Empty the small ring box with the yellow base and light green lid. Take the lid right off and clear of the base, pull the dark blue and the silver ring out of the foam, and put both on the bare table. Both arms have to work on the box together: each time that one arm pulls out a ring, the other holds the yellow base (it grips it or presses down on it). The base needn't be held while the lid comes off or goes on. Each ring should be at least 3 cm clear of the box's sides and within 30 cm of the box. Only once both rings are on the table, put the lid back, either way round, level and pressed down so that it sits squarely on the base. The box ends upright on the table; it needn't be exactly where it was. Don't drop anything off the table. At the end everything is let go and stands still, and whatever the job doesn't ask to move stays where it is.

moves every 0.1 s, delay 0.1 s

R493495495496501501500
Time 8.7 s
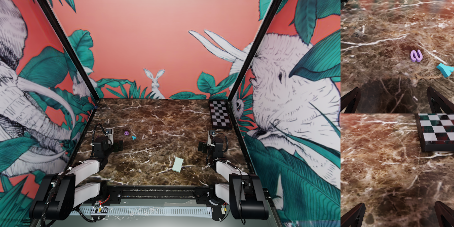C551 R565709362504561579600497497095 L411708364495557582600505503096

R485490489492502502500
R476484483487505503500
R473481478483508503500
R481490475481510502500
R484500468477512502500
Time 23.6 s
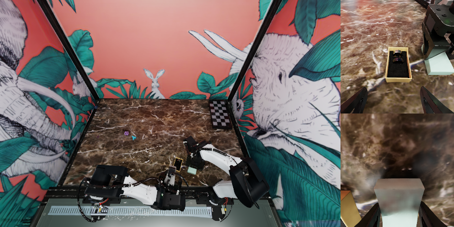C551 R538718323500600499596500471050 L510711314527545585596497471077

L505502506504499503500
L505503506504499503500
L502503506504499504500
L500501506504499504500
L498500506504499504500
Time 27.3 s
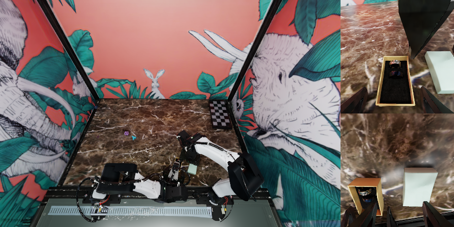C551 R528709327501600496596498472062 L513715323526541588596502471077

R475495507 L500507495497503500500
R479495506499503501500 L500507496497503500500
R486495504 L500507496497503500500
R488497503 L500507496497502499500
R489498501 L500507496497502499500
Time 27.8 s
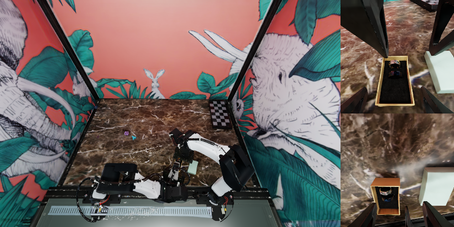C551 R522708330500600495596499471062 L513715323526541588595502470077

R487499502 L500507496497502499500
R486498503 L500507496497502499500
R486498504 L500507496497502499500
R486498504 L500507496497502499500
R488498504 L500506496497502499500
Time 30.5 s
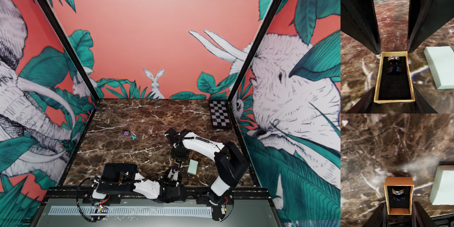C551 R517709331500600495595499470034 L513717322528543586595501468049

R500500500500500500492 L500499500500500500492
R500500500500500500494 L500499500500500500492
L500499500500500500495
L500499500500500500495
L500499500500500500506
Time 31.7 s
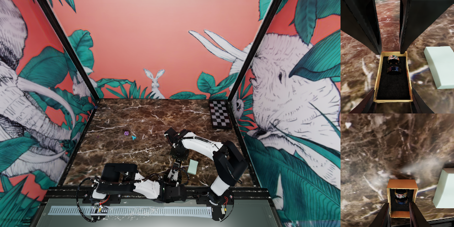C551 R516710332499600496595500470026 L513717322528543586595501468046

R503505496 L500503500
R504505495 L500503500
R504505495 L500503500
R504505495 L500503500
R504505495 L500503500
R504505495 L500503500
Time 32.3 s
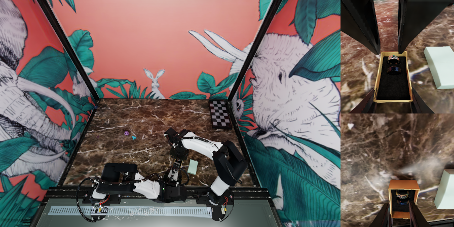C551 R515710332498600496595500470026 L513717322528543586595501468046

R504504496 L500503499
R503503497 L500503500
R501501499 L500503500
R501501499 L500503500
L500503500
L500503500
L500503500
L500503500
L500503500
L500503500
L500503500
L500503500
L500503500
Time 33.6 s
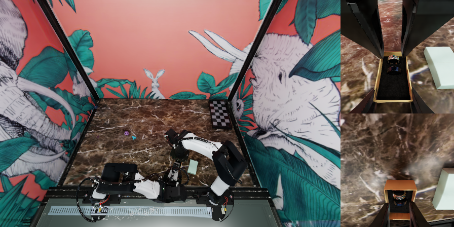C551 R516711331500600495595499470026 L513717322528543586595500468046

L500503500
L499503500
L499503500
L499503500
L499503499
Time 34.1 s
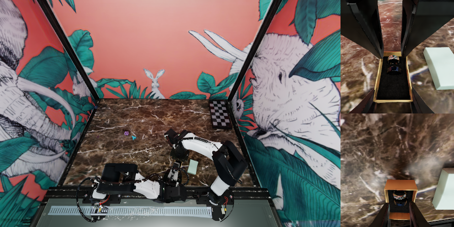C551 R516711331500600495595499469026 L513717322529542586595500469046

L499503499
R500502500500502500500 L499503499
R501504500500503500500 L499503500
R501506500500503500500 L499503500
R500507501 L499503500
R499508502 L499503500
R499509502 L499503499
R499508502 L499503499
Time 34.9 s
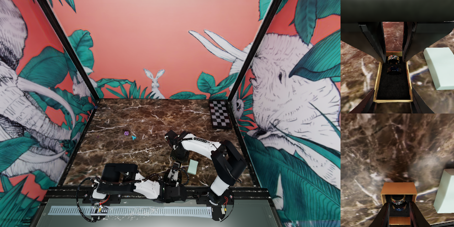C551 R517714330500600495595498468026 L513717322528542586595500469046

R499506502 L499503499
R498503503 L499503500
R498501502 L499503500
R499500502 L499503500
L499503499
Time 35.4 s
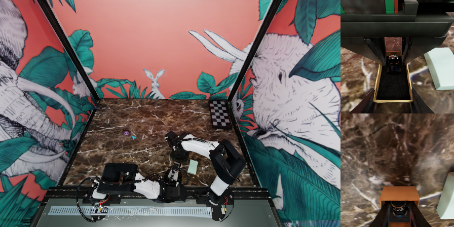C551 R517716331500600495595499468026 L513717322528542586595500469046

L499503499
L499503499
L499503500
L499503500
L499503500
L499503499
L499503499
L499503499
L499503500
L499503500
L499503500
R499500500500500501495 L499503499
R499500500500500501495 L499503499
R500500500500500500492 L499503499
R500500500500500500492 L499503500
R501500500500500500492 L499503500
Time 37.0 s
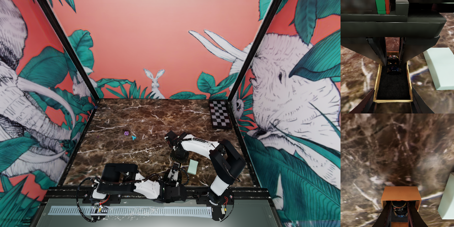C551 R516716331499600495595499468020 L513717322528542586595500469046

R501500500500500500495 L499503500
R500500500500500500495 L499503499
R500497499500500500506 L499503499
R500493499 L499503499
R501486500 L499503500
R501479500 L499503500
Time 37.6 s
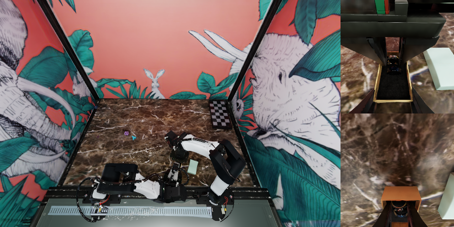C551 R516715331499600495595499467020 L513717322528542586595500469046

R500469501 L499503500
R500462501 L499503499
R495468513 L499503499
R489478525 L499503499
R489488526 L499503500
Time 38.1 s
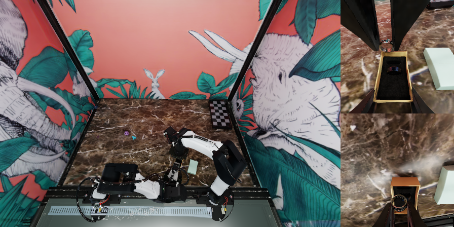C551 R513706335498600497594501466020 L513717322528542586595500469046

R489498528 L499503500
R488500528498498498500 L499503499
R485498533 L499503499
R487506528 L499503499
R493512518 L499503500
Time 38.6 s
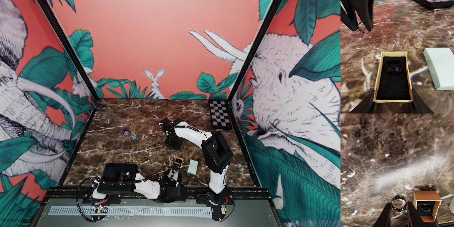C551 R506707349498600496594500465020 L513717322528542586595500469046

R498516511499497499500 L499503499
R496514511 L499503499
R496507511 L499503499
R496505509502498502500 L499503500
R497505507502498502500 L499503500
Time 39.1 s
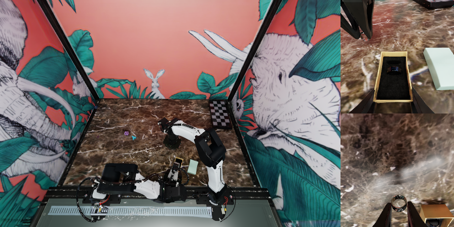C551 R506714351500600494594498465020 L513717322528542586595500469046

R498507506 L499503499
R499509504 L499503499
R501511501 L499503499
R502511500 L499503500
R502509500 L499503500
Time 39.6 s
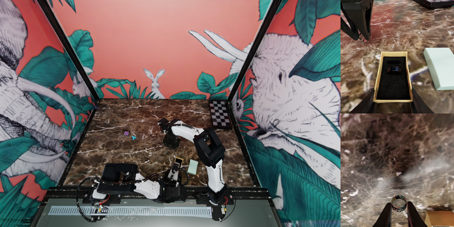C551 R505716352499600495594499465020 L513717322528542586595500469046

R502507501 L499503500
R502505501 L499503499
R502504500 L499503499
R503503499 L499503499
R503503499 L499503500
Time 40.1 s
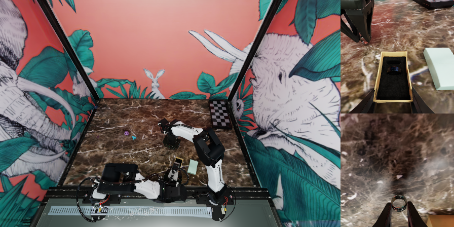C551 R505717352498600496594500465020 L513717322528542586595500469046

R503503499 L499503500
R503503499 L499503500
R503503499 L499503499
R503503499 L499503499
R503503499 L499503499
R503503499 L499503499
R502503499 L499503499
R501502499 L499503500
L499503500
L499503500
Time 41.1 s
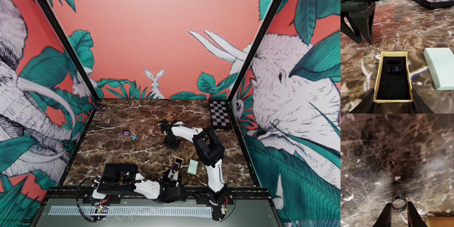C551 R505718352499600495594499467020 L513717322528542586595500469046

L499503499
R500500500500500500518 L499503499
R500500500500500500518 L499503499
R500500500500500500511 L499503499
L499503499
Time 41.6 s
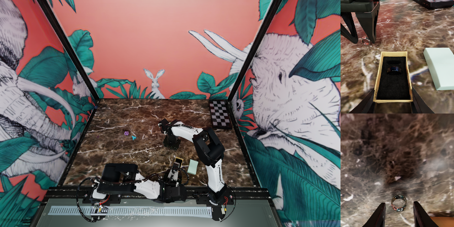C551 R505718352499600495594499467037 L513717322528542586595500469046

L499503500
L499503500
R500493500 L499503500
R500486500 L499503499
R500473500 L499503499
R500460501 L499503499
R505464488 L499503499
R512472472 L499503500
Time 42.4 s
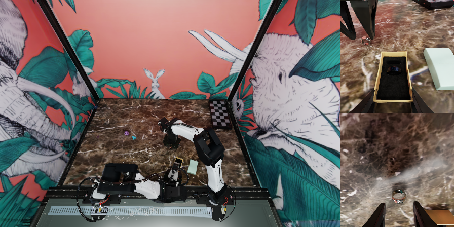C551 R505713352499600494594499467037 L513717322528542586595500469046

R516479464499500501500 L499503500
R515484462 L499503500
R510487466 L499503499
R510489468 L499503499
R506488475501502503500 L499503499
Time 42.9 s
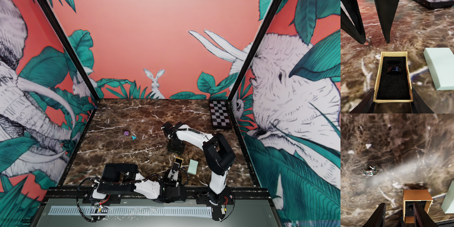C551 R513710337501600490595496469037 L513717322528542586595500469046

R503489482502503503500 L499503499
R502491486502503503500 L499503499
R501493488502502503500 L499503500
R500494490502502503500 L499503500
R499494492503502503500 L499503499
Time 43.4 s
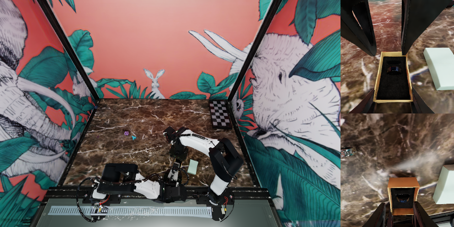C551 R515710331501599489595496468037 L513717322528542586595500469046

R499494493503502503500 L499503499
R499493493503502503500 L499503499
R499493494503502503500 L499503500
R498492496503502503500 L499503500
R497492498503502503500 L499503499
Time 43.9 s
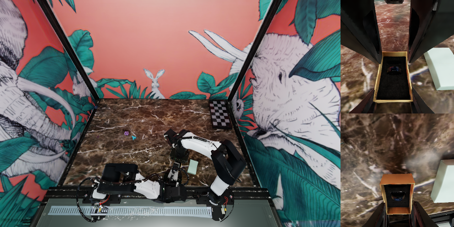C551 R517711328500599489595496468037 L513717322528542586595500469046

R497492499503501503500 L499503499
R497492499503501502500 L499503499
R497491499503501502500 L499503500
R497491500503501502500 L499503499
R497491500503502502500 L499503499
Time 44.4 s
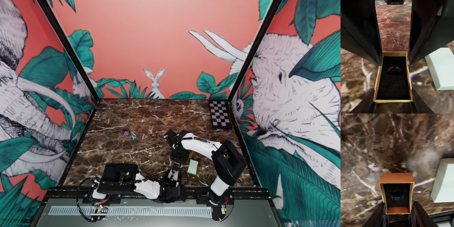C551 R516711328500599489595496468037 L513717322528542586595500469046

R497491500503502502500 L499503499
R497491501503502502500 L499503500
R498491501503501502500 L499503500
R498491501503501502500 L499503499
R498491501503501502500 L499503499
R498491501503501502500 L499503499
R498491501503501502500 L499503500
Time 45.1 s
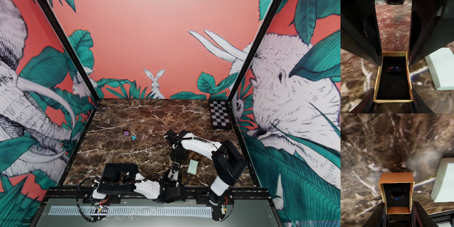C551 R516711328500599490595497468037 L513717322528542586595500469046

R498492500502501502500 L499503500
R499495500 L499503499
R499498500 L499503499
L499503499
L499503500
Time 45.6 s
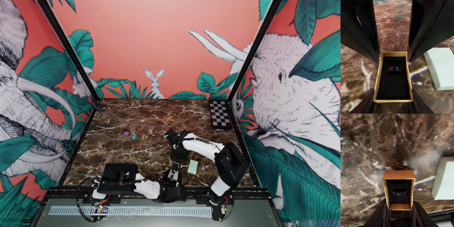C551 R516709328498600492594499467036 L513717322528542586595500469046

R500500499500500500495 L499503499
R500501499500498500495 L499503499
R500505499500498500492 L499503499
R500509498500498500492 L499503500
R500512498500499500494 L499503500
R499513499 L499503499
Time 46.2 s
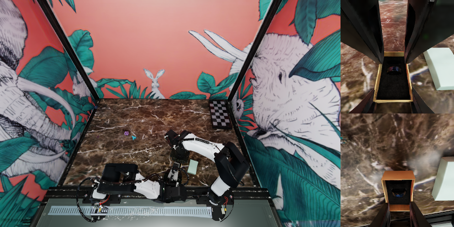C551 R516710327498600491595499467026 L513717322528542586595500469046

R498512501 L499503499
R498512501 L499503499
R499513500 L499503500
R499513499 L499503499
R500513499 L499503499
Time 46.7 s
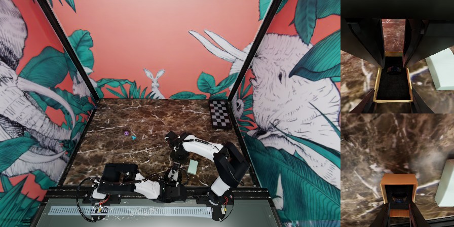C551 R516713328497600493595501468025 L513717322528542586595500469046

R499513499 L499503499
R500511499 L499503500
R500510499 L499503500
R501508499 L499503500
R501508498 L499503499
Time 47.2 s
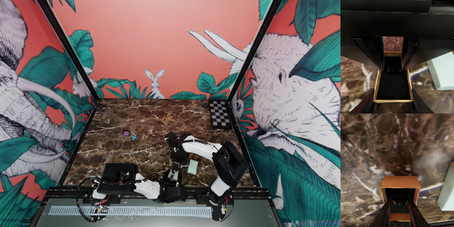C551 R515714328496600493595501468025 L513717322528542586595500469046

R501508498498499498500 L499503499
R502508498498499498500 L499503499
R502508498498499498500 L499503499
R502508498 L499503499
R502508498 L499503500
R502508498 L499503500
R501507498 L499503500
R500504499 L499503499
L499503499
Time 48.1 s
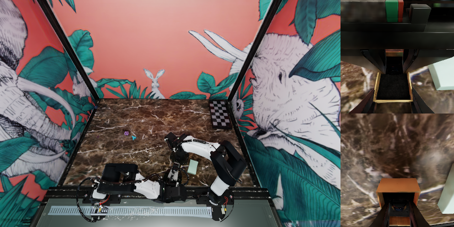C551 R516716327498600492595499468025 L513717322528542586595500469046

L499503499
L499503499
R500500500500499500495 L499503499
R500500500500499500495 L499503499
R500500500500500500492 L499503500
R500500500500500500492 L499503500
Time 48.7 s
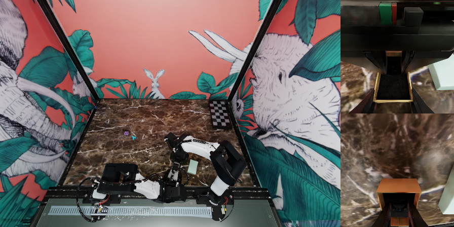C551 R516716327498600492595499468022 L513717322528542586595500469046

R500500500500499500495 L499503500
R500500500500499500495 L499502499
R500497500500500500506 L499503499
R500493500 L499503499
R500486501 L499503499
R501479501 L499503499
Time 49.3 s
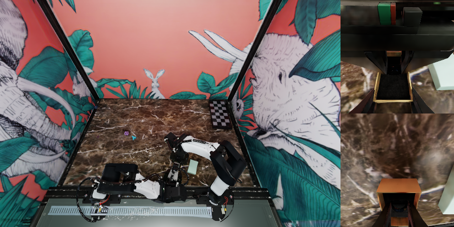C551 R516716327498600491595499468021 L513717322528542586595500469046

R500469503 L499502499
R501462503 L499502500
R506465517 L499503500
R512472528502500500500 L499503499
R514482528 L499503499
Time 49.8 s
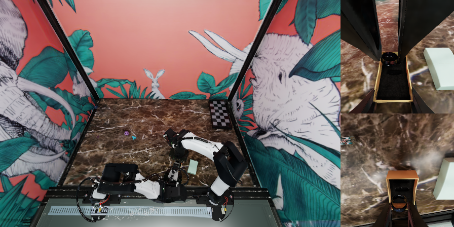C551 R516706333497600493594501467021 L513717322528542586595500469046

R515491531 L499502499
R516497534501497497500 L499502500
R515498538502497498500 L499503499
R513505533503497498500 L499503499
R509510524503497499500 L499502499
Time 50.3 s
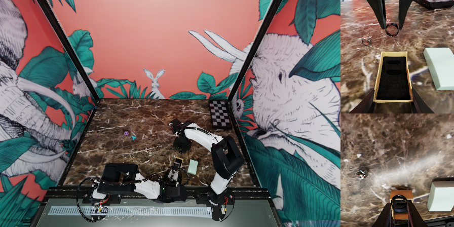C551 R521707344498600493594499466021 L513717322528542586595500469046

R506514519502497499500 L499503500
R504513517503498500500 L499502500
R504509513 L499502499
R503508509 L499503499
R503508506 L499503499
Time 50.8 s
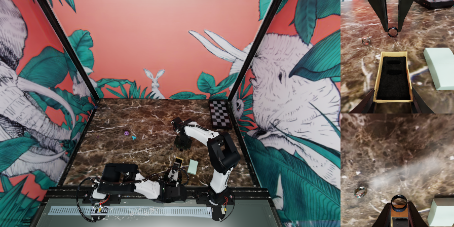C551 R522711348498600494595500469021 L513717322528542586595500469046

R504510505 L499503500
R504511505 L499503500
R504510505 L499503499
R503509505 L499502499
R503507505 L499502499
